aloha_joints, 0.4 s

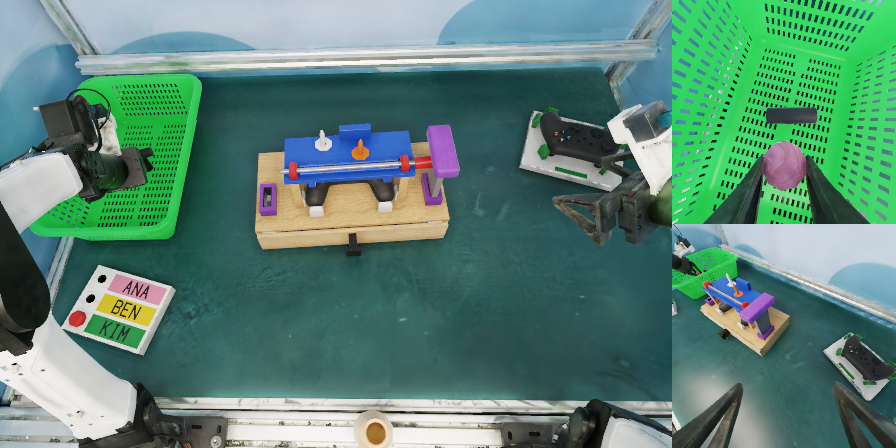R joints -20 67 61 -47 -44 -43, 306 -292 241, 64 51 -58, 62 -79 0, 91. L joints 16 109 70 -16 1 1, 455 437 68, 56 15 -81, 27 -96 1, 40. Camera 2 6 708, 47 5 -88, 2 -100 -5
[0.283, 1.900, 1.220, -0.274, 0.016, 0.013, 0.45, -0.353, 1.176, 1.064, -0.824, -0.773, -0.754, 1.00]

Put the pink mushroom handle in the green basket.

[0.291, 1.906, 1.184, -0.246, 0.011, 0.006, 0.39, -0.353, 1.176, 1.064, -0.824, -0.773, -0.754, 1.00]
